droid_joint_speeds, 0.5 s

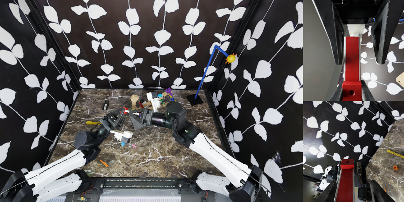R joints 44 67 64 -2 -29 54, 223 22 389, 30 95 -7, 51 -22 -83, 55. L joints -40 58 28 60 11 99, 234 73 394, 54 -68 50, 51 -21 -83, 23. Camera -118 -48 892, 64 -1 -77, 0 -100 1

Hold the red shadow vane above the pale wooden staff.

[0.00, 0.00, 0.01, -0.01, 0.00, 0.00, 0.41, 0.00, 0.00, 0.00, 0.00, 0.00, 0.00, 1.00]
